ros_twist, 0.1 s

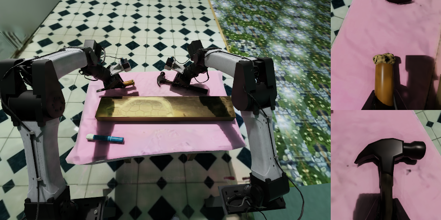R 525 -92 18, 19 55 -81, 93 -38 -4, 22. L 511 166 35, 20 -55 -81, -96 -29 -4, 24. Camera -8 21 583, 55 -8 -83, -8 -100 4

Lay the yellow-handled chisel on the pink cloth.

right_twist: {linear: {x: 0.002, y: 0.003, z: -0.002}, angular: {x: 0.00, y: 0.00, z: 0.00}}
right_gripper: {position: 0.000}
left_twist: {linear: {x: 0.002, y: 0.013, z: 0.003}, angular: {x: 0.00, y: 0.00, z: 0.00}}
left_gripper: {position: 0.000}
